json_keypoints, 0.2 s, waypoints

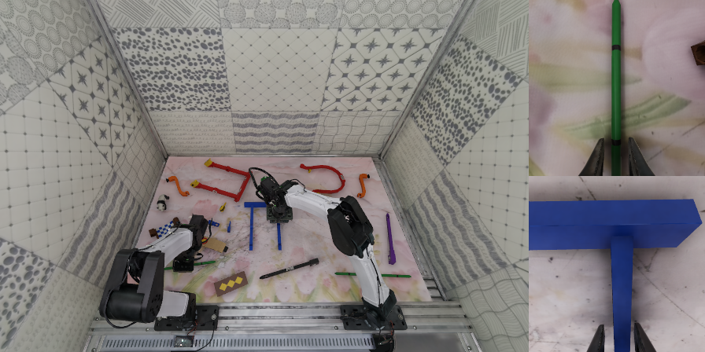R 348 -6 21, 13 1 -99, 1 -100 -1, 27. L 162 369 21, -7 48 -88, 99 14 0, 22. Camera -118 57 881, 64 -1 -77, 0 -100 0
{"right": {"points": [332.0, -7.9, 139.9, 347.6, 16.9, 21.2, 348.0, -29.8, 20.7]}, "left": {"points": [170.3, 311.9, 125.8, 183.2, 372.1, 20.6, 141.1, 366.1, 20.6]}}

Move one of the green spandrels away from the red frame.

{"right": {"points": [329.4, -7.7, 162.2, 343.3, 16.0, 43.0, 343.8, -31.7, 43.1]}, "left": {"points": [170.9, 302.2, 144.3, 183.6, 362.5, 39.1, 140.6, 356.3, 39.3]}}
